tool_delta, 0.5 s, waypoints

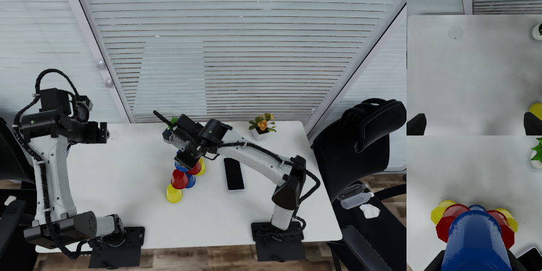R -51 704 372, -34 92 19, 50 1 87, 55. L -360 618 410, 0 88 48, 100 -1 3, 94. Camera 926, 2 83 56, 100 -2 0

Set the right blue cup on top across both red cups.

R490501510500501500499 L500500500
